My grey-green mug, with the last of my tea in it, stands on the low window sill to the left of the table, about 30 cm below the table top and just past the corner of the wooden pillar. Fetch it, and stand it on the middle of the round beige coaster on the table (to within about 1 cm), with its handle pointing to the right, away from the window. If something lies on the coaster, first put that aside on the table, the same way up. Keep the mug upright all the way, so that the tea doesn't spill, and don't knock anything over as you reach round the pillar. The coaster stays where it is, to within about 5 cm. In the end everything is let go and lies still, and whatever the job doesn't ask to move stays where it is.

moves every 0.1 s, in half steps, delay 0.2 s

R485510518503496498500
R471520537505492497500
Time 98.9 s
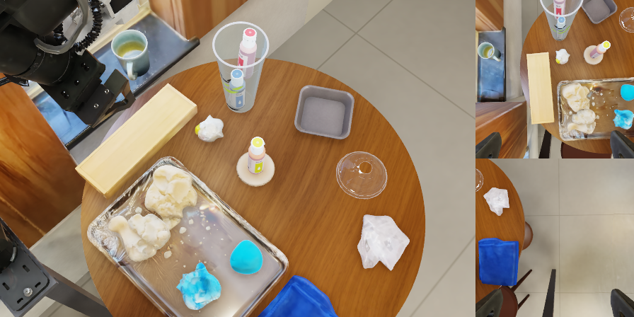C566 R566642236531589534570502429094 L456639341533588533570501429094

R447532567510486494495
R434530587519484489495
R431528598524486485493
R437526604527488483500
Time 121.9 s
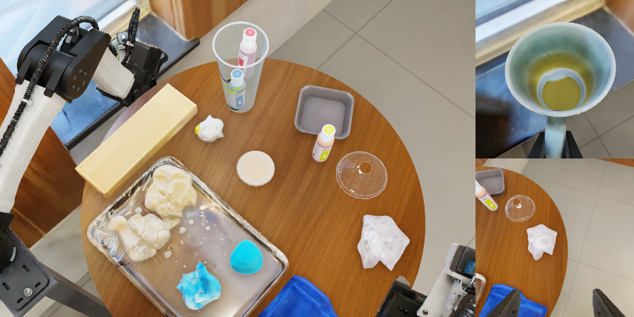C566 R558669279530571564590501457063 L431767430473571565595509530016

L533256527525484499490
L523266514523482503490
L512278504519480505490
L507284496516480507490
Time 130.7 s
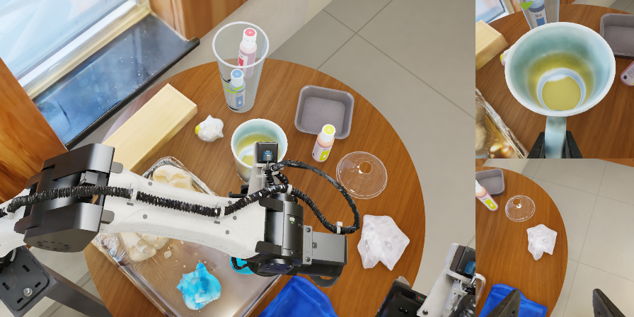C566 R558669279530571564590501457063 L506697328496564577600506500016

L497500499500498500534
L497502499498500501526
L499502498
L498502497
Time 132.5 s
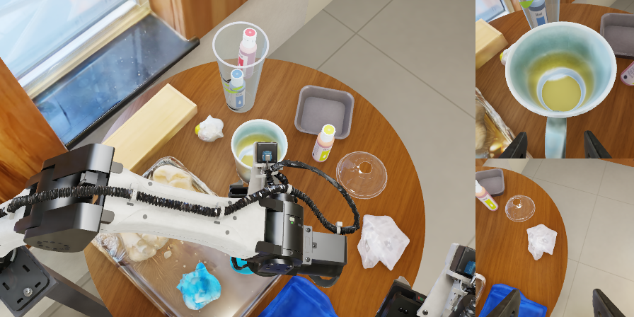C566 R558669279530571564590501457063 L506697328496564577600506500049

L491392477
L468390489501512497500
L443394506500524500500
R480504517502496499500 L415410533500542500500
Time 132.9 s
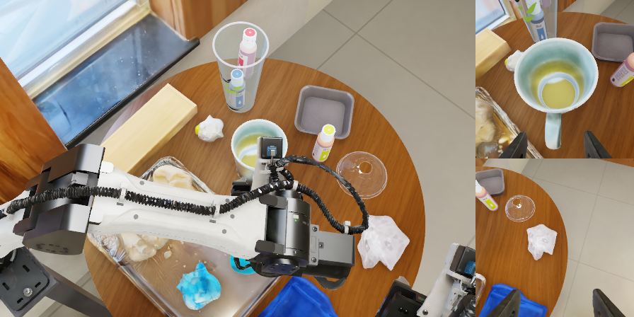C566 R558669279530571564590501457063 L507688326497564577600506498049

R461508536502492499500 L421420548498556489500
R431514560506488499500 L431436560499566482500
R410516583510484497500 L451440565498570478500
R404522596512486497500 L463442562500576477500
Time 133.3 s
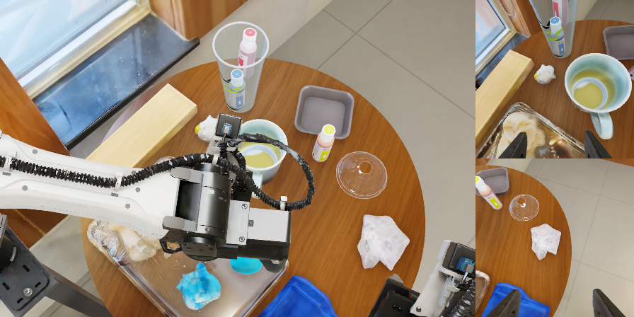C566 R553669282526571566593501462063 L485675331511567574596512475049

R408526603512488497500 L469440556500580477500
R410528606512492497500 L467436553501584478500
R411524608514492496500 L466432549504586479500
R410516611516492495500 L470434539505586481500
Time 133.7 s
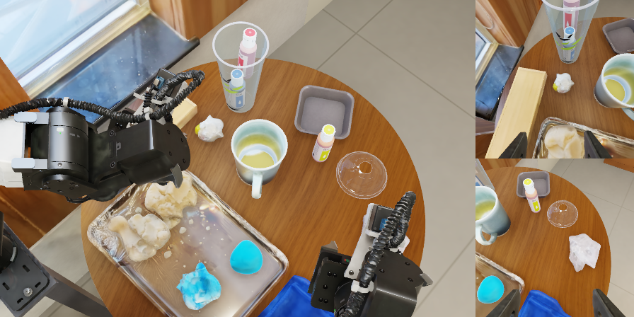C566 R536672294517568571597502474063 L470671341531570565586508450049

R411504615520492495500 L474440530507588481500
R416498616525492494500 L486448516508582483500
R420502614527490495500 L491456505508576486500
R435512598523492495489 L504460491508566486500
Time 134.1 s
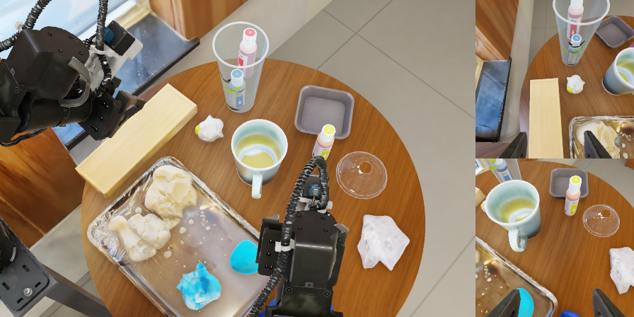C566 R519680307510568573599502485063 L457664352550570551570503428049

R447520586521494496489 L510454489508554483500
R464512568520498497492 L522452489510540482500
R474504558520500497500 L525456494511528484500
R486492546518502499500 L524462497510518485500
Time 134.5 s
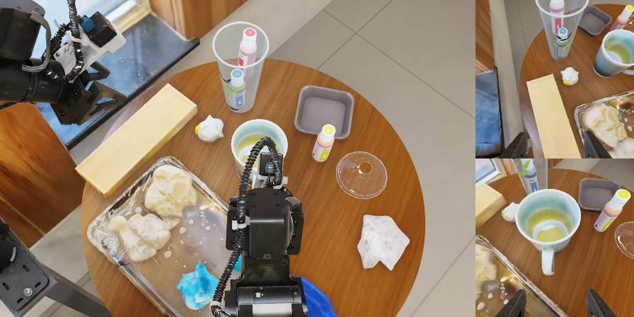C566 R508686318505565576600501493053 L452664353561571536551500414049

R492486537515504498500 L521462504510512485500
R495488531512504497500 L519462507510508485500
R496490528511504498500 L518462510508506486500
R495492526509504499500 L515466510509504488500
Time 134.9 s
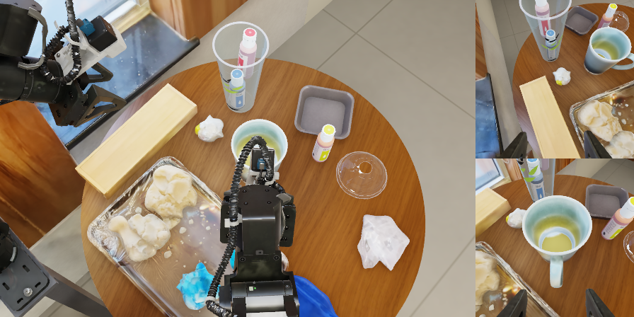C566 R506687321504561579600502494051 L453663351565570531543500410049

R494494525508504498500 L513474511508502490500
R496496521506504499500 L508482509508500493500
R497494514506502499500 L505486509506500494500
R501494509 L504490507504498495500
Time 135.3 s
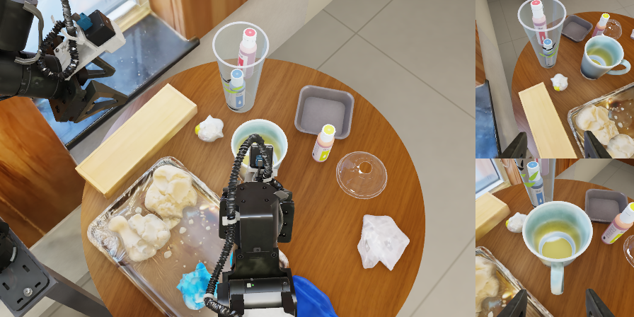C566 R506687323505560580600501493051 L454660352568567530541499409049

R502496503 L503494505
L501496502
hold
hold
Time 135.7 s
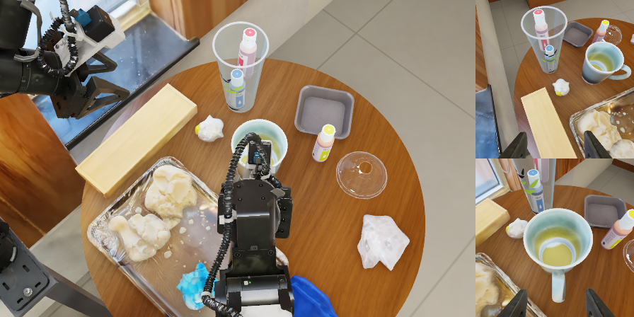C566 R506686325506557582600501492051 L455659353569564532541501409049

hold
R501522506
R505538511498502501500
R505538511
R505534509
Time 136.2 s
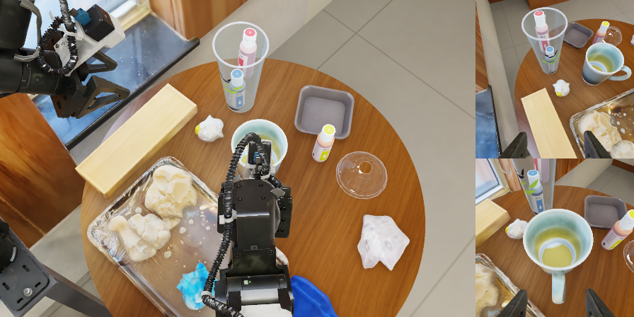C566 R506687325506557582600501492051 L455659353569564532542501409049

R505524509
R505522509
R506524506
R507524503
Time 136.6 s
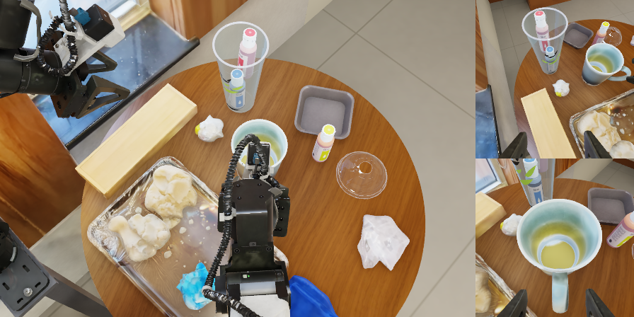C566 R506693327506558581600501492051 L455658353570564532542500409049

R507518500 L498504501
R509518499 L498504501
R508520498 L498504501
R508526498 L497504499
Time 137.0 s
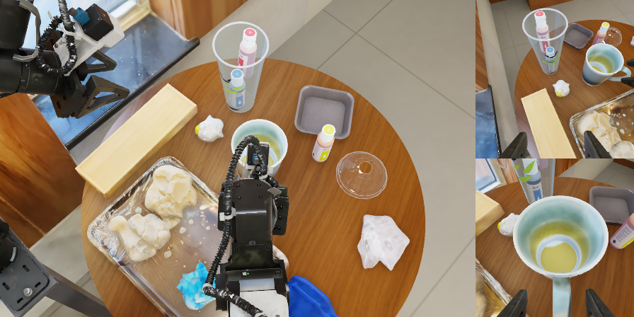C566 R505695328506557582600501492051 L455658353570564532542500409049

R507524496497502499500
R509520495
R508514493
R508512493
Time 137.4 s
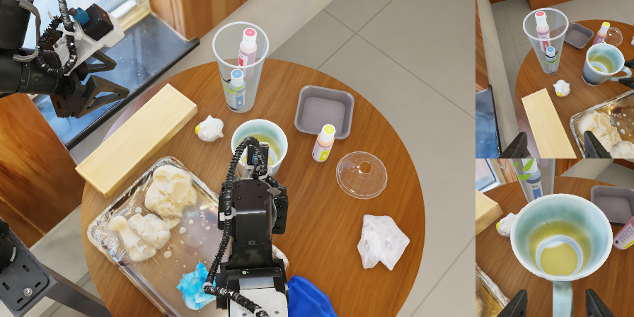C566 R505697329506557582600501492051 L455658353569564533542500409049

R508512493
R508512493
R506512491 L499504498
R506514491 L499504498
R504512491 L499504498
R502512492 L500504500
R500510493
R501506497 L500504500
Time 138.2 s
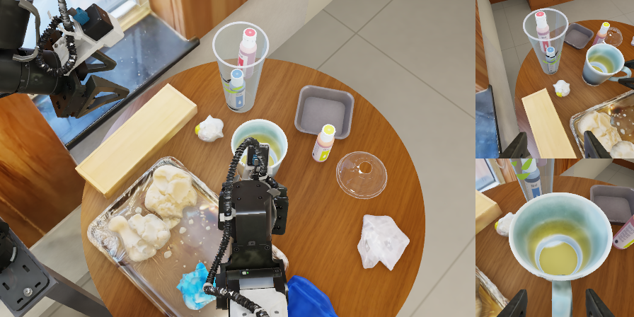C566 R506698329506557582600501492051 L455658353569564533542501409049

R501504497 L499504498
hold
hold
hold
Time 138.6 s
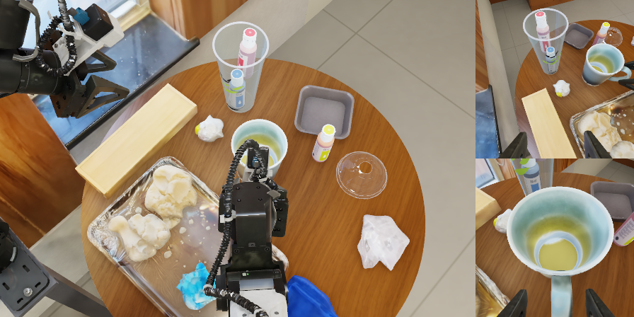C566 R506699328506558581600501492051 L455658353569564533542501409049

hold
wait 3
R500500500500500500460
R500500500500500500460
R500500500500500500469
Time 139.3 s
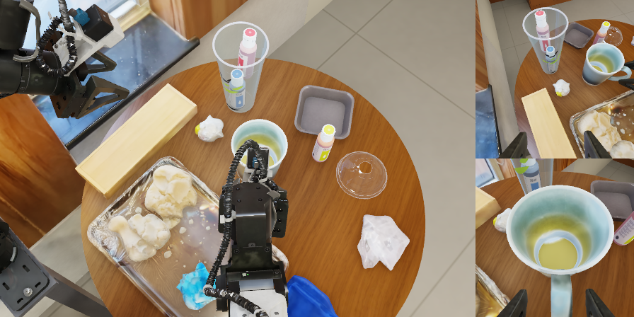C566 R506699328506558581600501492041 L455659353569564533542500409049

R500500500500500500484
R500500500500500500485
R500500500500500500485
hold
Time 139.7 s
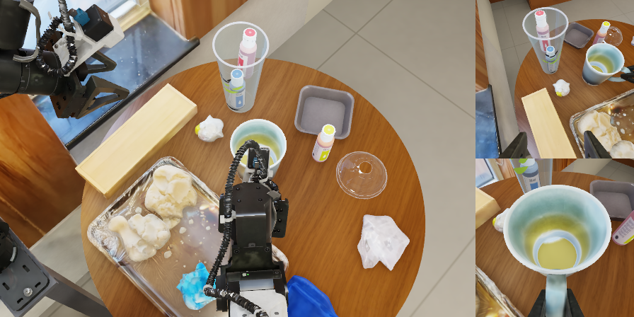C566 R506699328507558581600501491016 L455659353569564532542500409049

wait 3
R500480504
R502460508497500502490
R502440508
R502418508
R506418506501490502490
R511418503505480501490
R518424503508462502490
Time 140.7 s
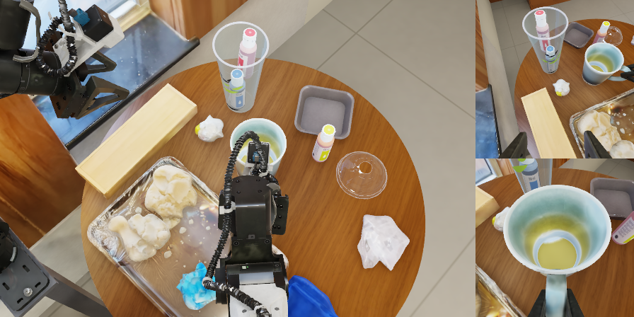C566 R506697329507562578600501491016 L455659353569564532542500409049

R520428506510448501490
R518432510512436500490
R513434511513430499490
R505436516513424499490
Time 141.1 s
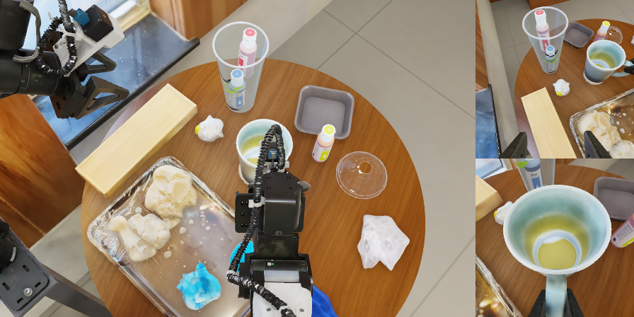C566 R511697328495564577600503504016 L455659353569565532542500409049

R494440525517420501490
R487444529518416503490
R482448525518416503490
R478448518518422506490
